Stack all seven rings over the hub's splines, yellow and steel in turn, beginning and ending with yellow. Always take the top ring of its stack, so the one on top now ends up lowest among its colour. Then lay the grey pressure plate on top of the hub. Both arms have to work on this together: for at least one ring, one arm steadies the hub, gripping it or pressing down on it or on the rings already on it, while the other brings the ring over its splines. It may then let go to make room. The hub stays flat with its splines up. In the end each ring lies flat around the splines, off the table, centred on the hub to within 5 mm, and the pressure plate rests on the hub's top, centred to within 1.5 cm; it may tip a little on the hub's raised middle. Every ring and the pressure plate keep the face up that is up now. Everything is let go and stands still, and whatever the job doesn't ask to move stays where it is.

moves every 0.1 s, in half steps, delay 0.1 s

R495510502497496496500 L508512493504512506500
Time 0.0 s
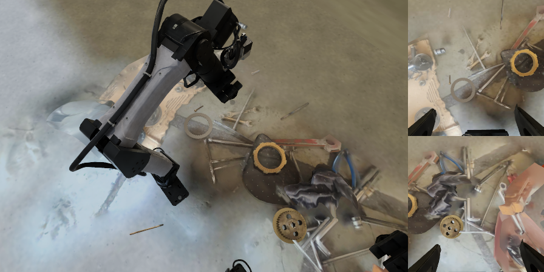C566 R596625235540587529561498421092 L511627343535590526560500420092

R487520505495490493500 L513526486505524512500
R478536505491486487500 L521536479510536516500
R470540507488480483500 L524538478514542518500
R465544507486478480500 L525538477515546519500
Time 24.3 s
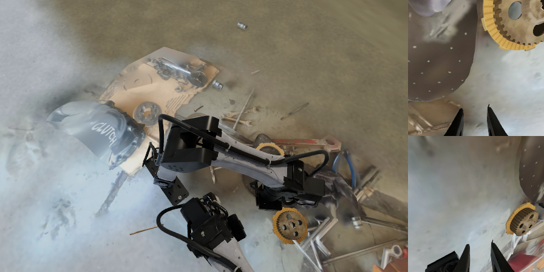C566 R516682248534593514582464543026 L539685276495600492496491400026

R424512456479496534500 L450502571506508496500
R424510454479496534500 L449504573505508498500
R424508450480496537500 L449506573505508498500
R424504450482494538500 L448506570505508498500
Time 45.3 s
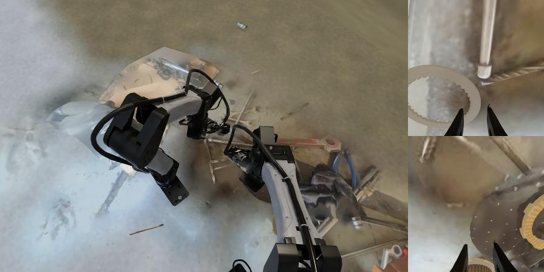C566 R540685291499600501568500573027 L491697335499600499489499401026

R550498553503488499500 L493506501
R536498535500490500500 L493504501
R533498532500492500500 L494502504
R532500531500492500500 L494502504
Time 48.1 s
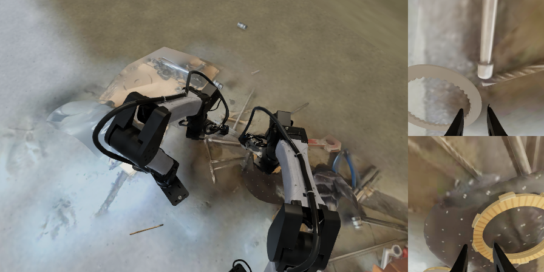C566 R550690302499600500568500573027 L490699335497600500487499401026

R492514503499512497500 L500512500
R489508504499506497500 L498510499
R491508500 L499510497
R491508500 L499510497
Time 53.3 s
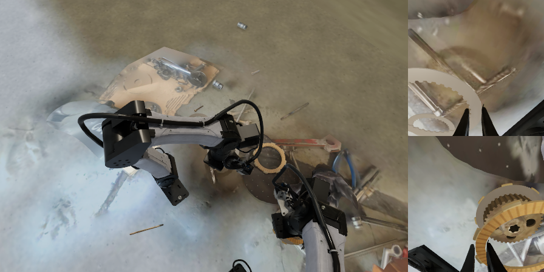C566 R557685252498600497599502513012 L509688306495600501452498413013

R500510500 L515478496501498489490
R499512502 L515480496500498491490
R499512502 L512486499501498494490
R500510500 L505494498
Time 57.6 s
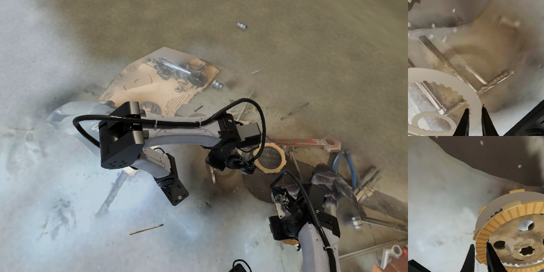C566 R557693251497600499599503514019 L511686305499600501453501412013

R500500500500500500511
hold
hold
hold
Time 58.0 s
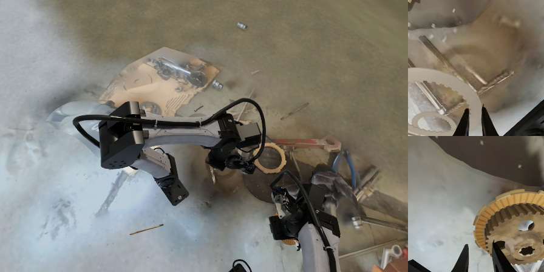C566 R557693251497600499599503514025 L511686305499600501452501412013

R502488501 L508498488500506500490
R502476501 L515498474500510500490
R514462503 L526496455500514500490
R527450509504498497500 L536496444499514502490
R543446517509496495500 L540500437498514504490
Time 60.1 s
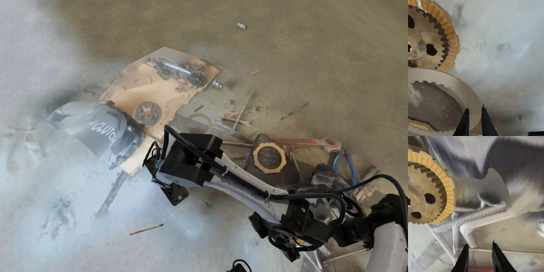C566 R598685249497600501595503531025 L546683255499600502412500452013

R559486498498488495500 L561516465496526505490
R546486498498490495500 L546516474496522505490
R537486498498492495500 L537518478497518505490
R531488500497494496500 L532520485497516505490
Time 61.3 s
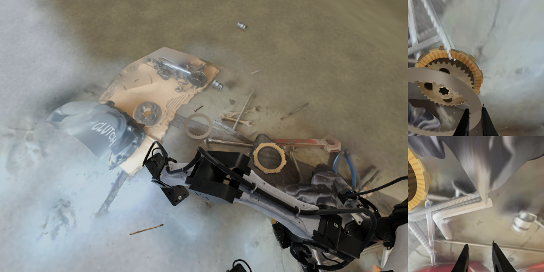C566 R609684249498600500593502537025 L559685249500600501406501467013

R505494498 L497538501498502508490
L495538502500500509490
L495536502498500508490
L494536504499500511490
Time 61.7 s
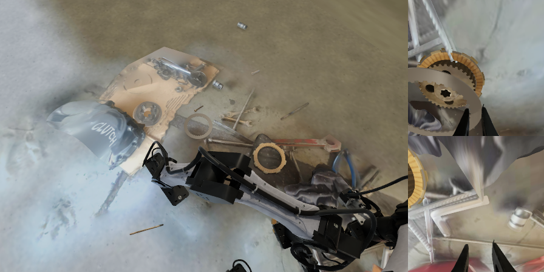C566 R609683248499600499593501537025 L559685249501600501406501467013

L492536503499500511490
L492536503499500511490
L493528501498500508490
L495516502
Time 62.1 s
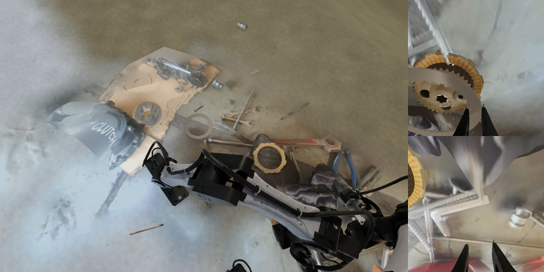C566 R609683248499600499593501537025 L559689249497600501406498467013

L496508503
L498504504
L500504504
L501502503
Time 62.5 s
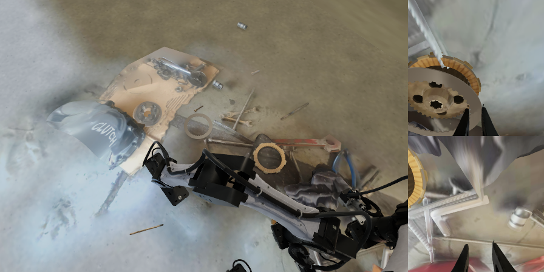C566 R609683248499600499593501537025 L558690248496600500405496468013

L503500504
hold
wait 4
L500504500
L500510500500502500490
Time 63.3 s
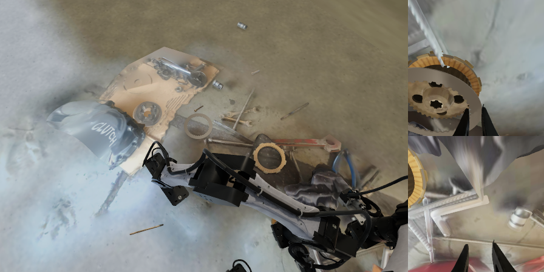C566 R609683248499600499593501537025 L558690249496600500406496467013

L497516501
L496520503
L496514503
L496510503
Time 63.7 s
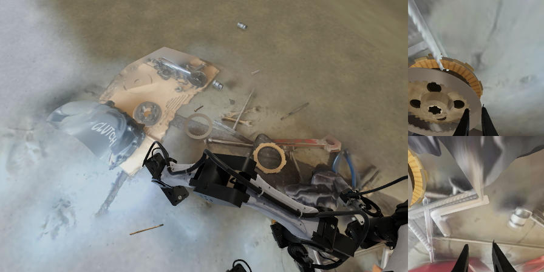C566 R609683248499600499593501537025 L558692249496600500405496468013

L497508501
L497508501
L497508501
L497506501
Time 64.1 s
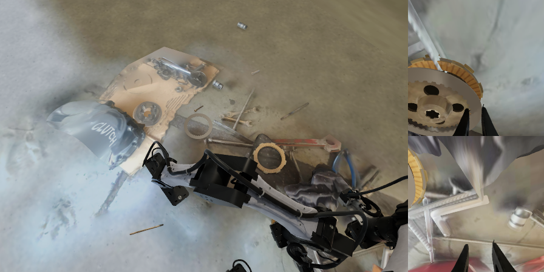C566 R609683248499600499593501537025 L558693249496600500405497468013

L497504501
hold
hold
hold
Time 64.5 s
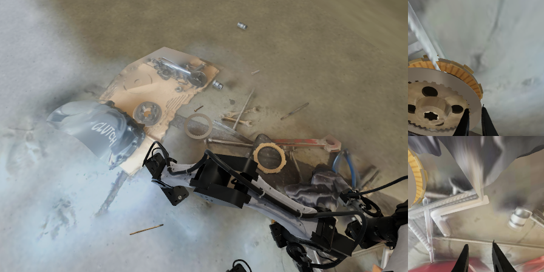C566 R609683248499600499593501537025 L558694249496600500405496468013

hold
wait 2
L500500500501500498514
L500500500501500498514
L500498500502500501511
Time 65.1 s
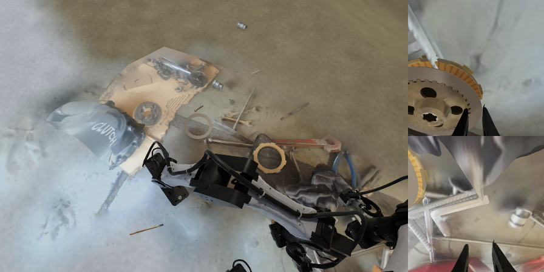C566 R609683248499600499593501537025 L558694249496600500405496468026

hold
L503496499
L504496497
L502480501
L500464504501498498500
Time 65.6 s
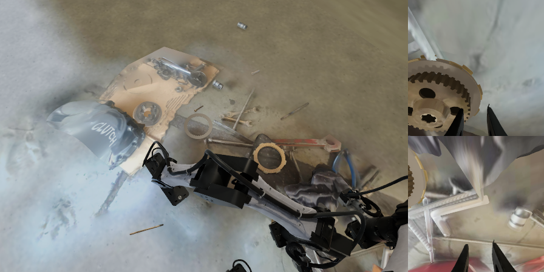C566 R609683248499600499593501537025 L557694250494600501405495468026

R492490498503498499500 L492452521500492496500
R483480498 L483444534499484493500
R467468495501494498500 L469444554498478490500
R456456494503494499500 L456448567498472490500
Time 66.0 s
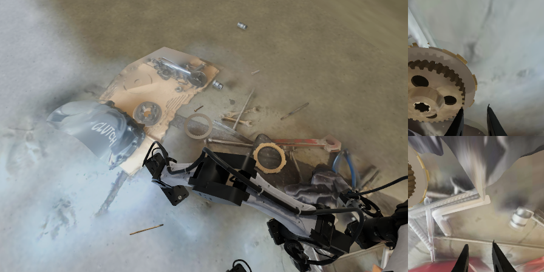C566 R608682247498600499593502537025 L552690255493600501407494463026

R440456495504492497500 L451462572500470491500
R426466497504488497500 L450472571501468494500
R413482500500488500500 L450478571501468494500
R411490501500488500500 L450480571502468492500
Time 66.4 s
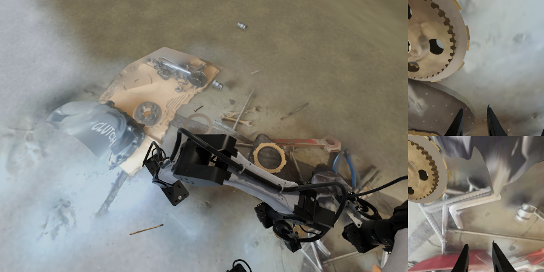C566 R598676247500600500591501542025 L543688267493600501414494450026

R413496509500490500500 L450480571502468492500
R415498514500492500500 L450482571502468492500
R423500525501494498500 L451484572502468492500
R429502532501494498500 L450486571504468493500
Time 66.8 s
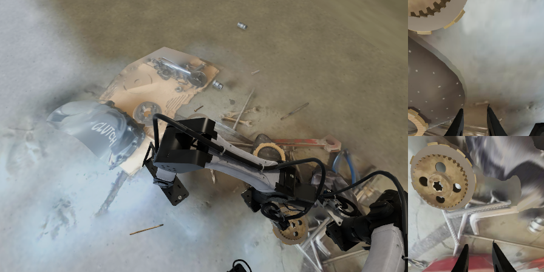C566 R586676250499600499587501549025 L534687278493600500423495437026

R433502541501496498500 L450486571504470493500
R439502543500496500500 L449488568504470493500
R443500548501498498500 L448488570504470493500
R449500551501498498500 L448490570504470493500
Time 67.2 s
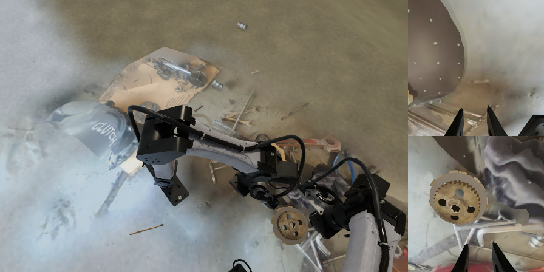C566 R577676258499600499584501554025 L526687289494600499433495425026

R452500557501498498500 L450492571504472493500
R457500561501498498500 L448494570503474495500
R459500562501498498500 L448494570503474495500
R459498562502496496500 L448494570504476495500
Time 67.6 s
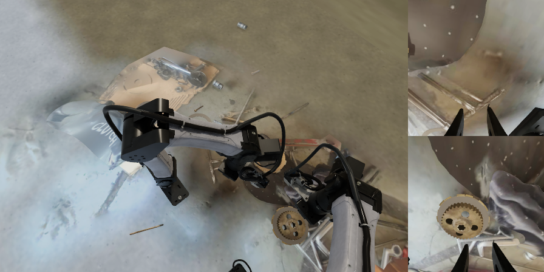C566 R571676267500600499582501557025 L518686300495600499446496416026

R459498562502496496500 L446494569504478495500
R459498562502496496500 L443496570504480497500
R459498560501496498500 L443498570504482497500
R458500558499496497500 L442498568503482499500
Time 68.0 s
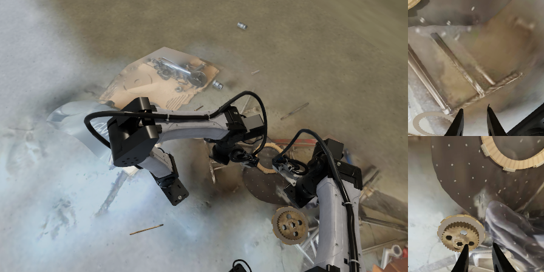C566 R564676279500600500579500561025 L510686314497600499463498407026

R458500559499496497500 L442498565504482500500
R458500559501496498500 L442498565504482500500
R458500559502496496500 L438498563504482500500
R456502559500496496500 L435500560503484499500
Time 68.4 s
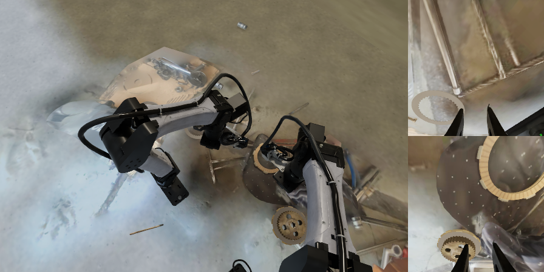C566 R558676289500600500576500565025 L501686326497600499477498403026

R457510557499494497500 L436512553503484499500
R459520556499494497500 L439522548503486499500
R464532547 L454538535504492500500
R467538540499496497500 L465546521502496501500
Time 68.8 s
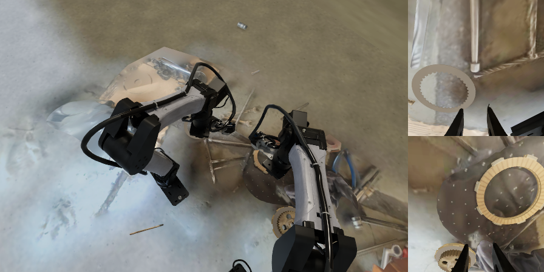C566 R553679296500600499574500568025 L493689335499600501488501401026

R475530528 L476542504
R482526527 L481536497
R486524524504500495500 L488528497
R484524523504500495500 L489526495
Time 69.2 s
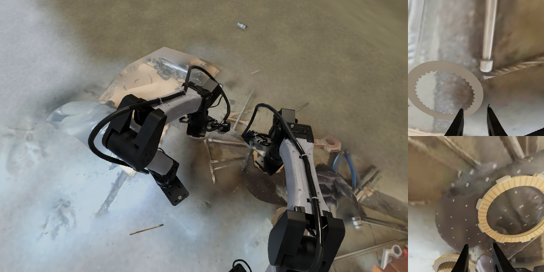C566 R550685300500600499573501569025 L491695336498600500488500401026

R483522516 L492522494
R487522509 L492518494
R488522505 L492514494
R490524502 L492512494
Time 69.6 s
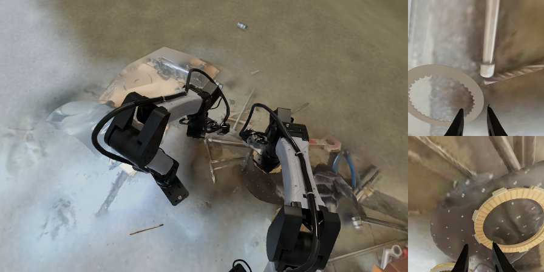C566 R549687303500600501573499569025 L491697336498600500487500401026

R490526497 L492510494
R490528493 L492508494
R487530489495498497500 L494508495
R487526489495498497500 L493508496
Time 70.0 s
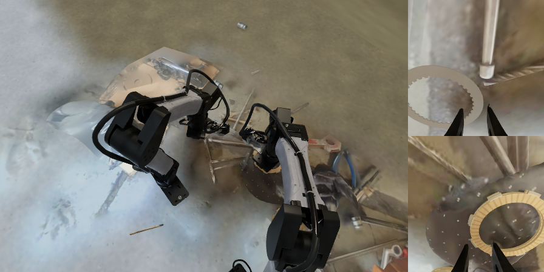C566 R549688303500600502573498569025 L491698336498600500487500401026

R488524488495498497500 L491508496
R489520490495498497500 L493504496
R489520490495500497500 L496502500
R489518490495500497500
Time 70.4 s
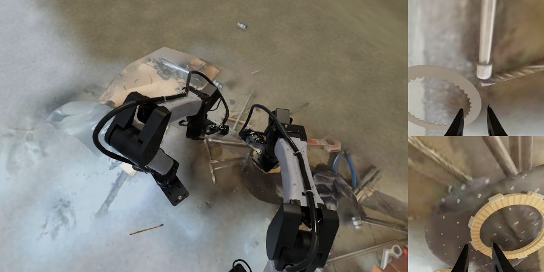C566 R549689303501600501572499569025 L490698335497600499487499401026

R489518490
R491514491
R496510494
R499504497
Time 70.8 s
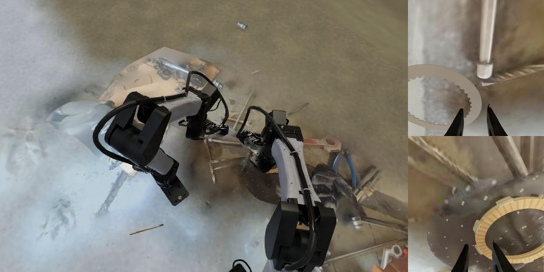C566 R548691302501600499572499569025 L490699335497600500487499401026

hold
hold
hold
R502506501 L500504500
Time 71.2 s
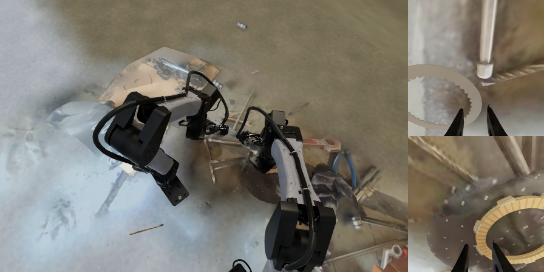C566 R548691302502600499573499569025 L490699335497600500487499401026

R504512502 L500508500
R504512500 L499510497
R505512498 L499510497
R504510500 L499512497
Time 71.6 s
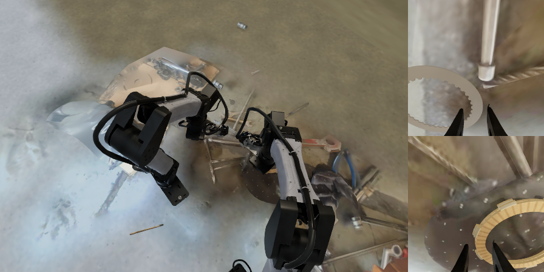C566 R548692302502600499573499569025 L490700335498600501487500401026

R504508500 L499510497
R504506497 L497510496
R504504497 L497508496
R505502498 L497506496
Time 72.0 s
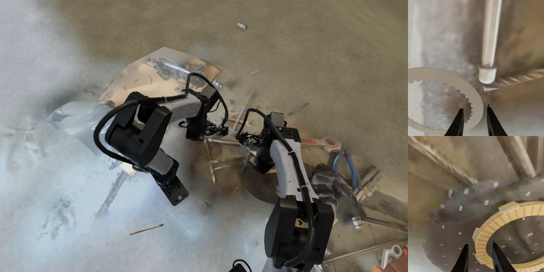C566 R548694302502600499573499569025 L490700335498600501487501401026

R504500500 L497506496
R504500500 L499506497
R504500500 L499504497
R504500500
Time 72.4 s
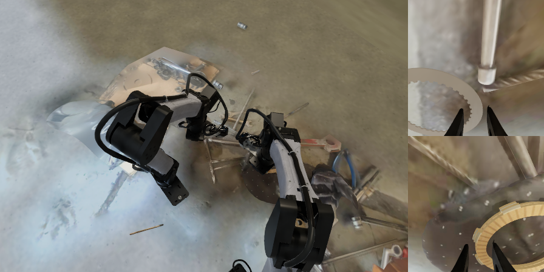C566 R548694302502600499573499569025 L490701335497600500487500401026

hold
hold
R500500500500498500481 L500500500500500500481
R500498500500498500481 L500500500500500500481
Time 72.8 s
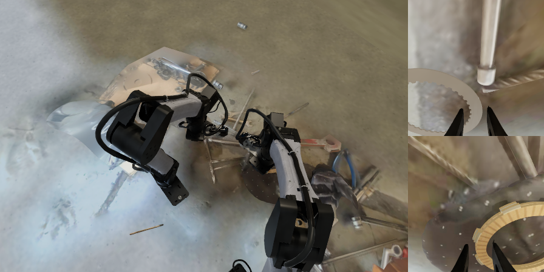C566 R548694302502600499572499569013 L490701335497600500487500401014

R500498500500498500493 L500500500500500500492
R500498500500498500495 L500500500500500500494
R500498500500500500495 L500500500500500500495
R500498500500500500495 L500500500500500500495
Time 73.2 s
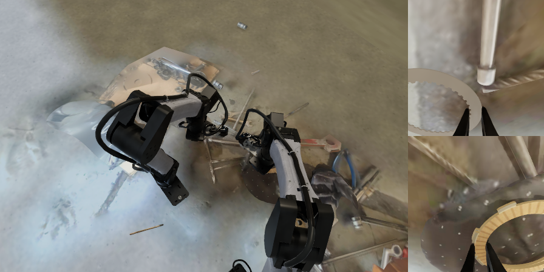C566 R548694302502600499572499569011 L490701335497600500487500401013

R499482497 L500486500
R498466495 L500474500
R491446487502506501490 L503452504
R487426480506510501490 L506434510
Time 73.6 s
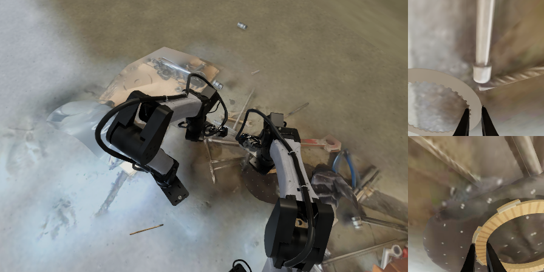C566 R548693300502600496572501569011 L488700332495600496487495401013

R480414468509518500490 L518420522510500494490
R474408463513522500490 L523416525513502491490
R463426444511526501490 L527428518513504491490
R458448435508530502490 L531440510511506492490
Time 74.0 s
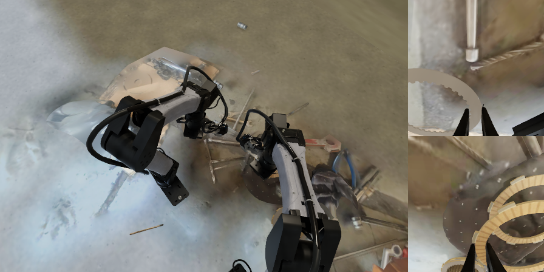C566 R546683293502600497577500564011 L488691333495600496487496401013

R456466427505532503490 L538456499510508494490
R457474428507534504490 L546468489510510494490
R464478427506534505490 L553472477509512491490
R474478430509534504490 L557474470509514491490
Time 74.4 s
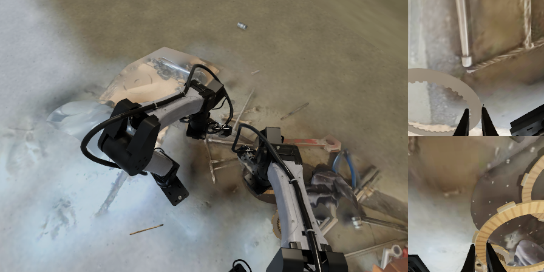C566 R540681279502600495585501553011 L493688330495600497479496402013

R495480433509534504490 L558476464506514492490
R512480435509534504490 L557478457506514492490
R531482442509534504490 L554478453504512491490
R545484444509534504490 L552478448504512491490
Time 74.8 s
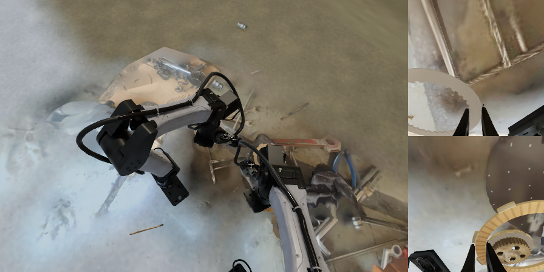C566 R541680267501600495592501540011 L501688322495600499466498406013

R551486447509532504490 L549480446504512491490
R551486449508530506490 L546480442502512492490
R550486453508526506490 L539482443502510492490
R545486453506522505490 L535482446502508492490
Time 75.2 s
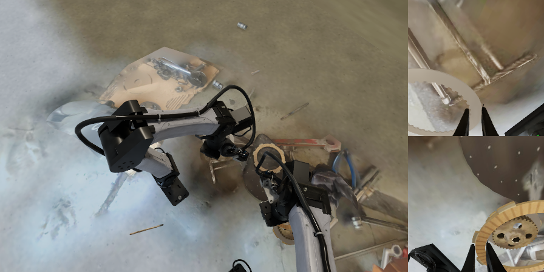C566 R553680257499600496598502520011 L507687311495600500455498411013

R532492462507516504490 L529484454502506492490
R523500471505512503490 L526484461500504491490
R509514482505506503490 L519484476500500491490
R503524490505502503490 L514484485499498493490
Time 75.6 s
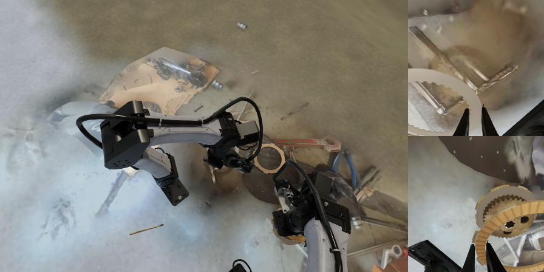C566 R557682252498600496599503514011 L509687306495600501451499413013

R499524497508500502490 L513484491499496493490
R498514499505502503490 L512484493499498493490
R497510501505502503490 L512484493499498493490
R498510504505502503490 L512484493499498493490
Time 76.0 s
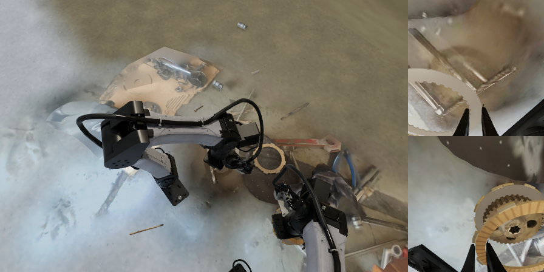C566 R557685251498600496599503514011 L509687306496600501452499412013

R497514501 L512486493499498493490
R497514501 L513486495499498493490
R497512501 L512490499
R497510501 L509492500
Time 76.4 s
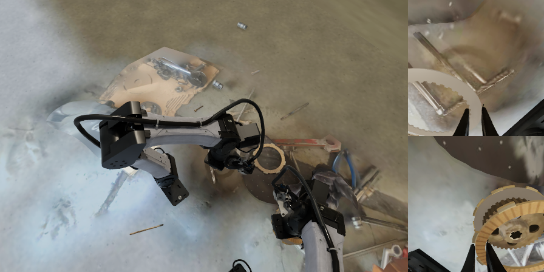C566 R557688251498600497599503514011 L510686305499600501453500412013

R497508501
R497506501
R497504501
R496502503
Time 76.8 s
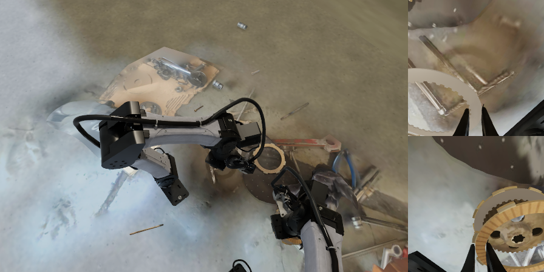C566 R557689251498600497599503514011 L511686305499600501453500412013

R496500503
R496500503
R496498503
hold
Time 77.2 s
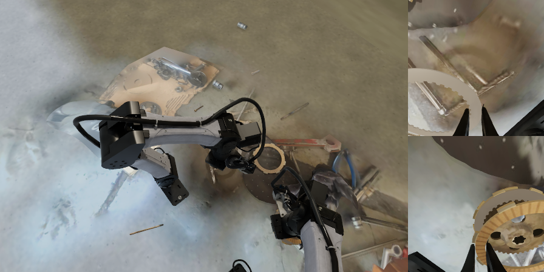C566 R557689251497600497599503514011 L511685305499600501453500412013

hold
hold
hold
hold
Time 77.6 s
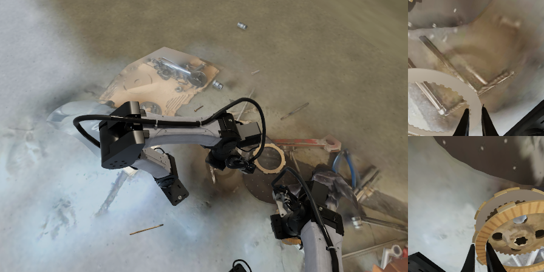C566 R557689251496600498599504514011 L511685305499600501453500412013

R503502499
R502508496
R502512496
R500514496
